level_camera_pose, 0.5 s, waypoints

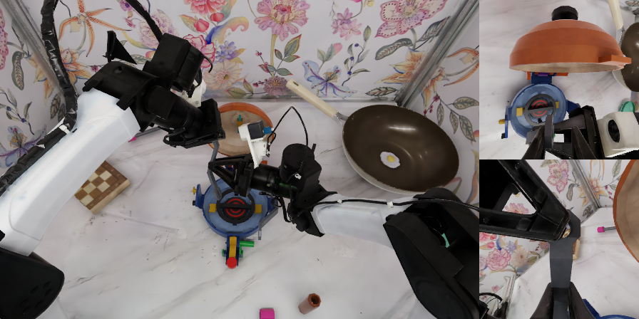R -44 512 349, -94 5 33, 29 58 76, 16. L -45 451 381, 43 83 36, 89 -45 -2, 27. Camera 696, 1 81 58, 100 -1 0
R489628337406505533529558576016 L489613345543583536589455498027

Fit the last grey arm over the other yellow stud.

R489628337405505532529558576000 L489616345541585533590456501026
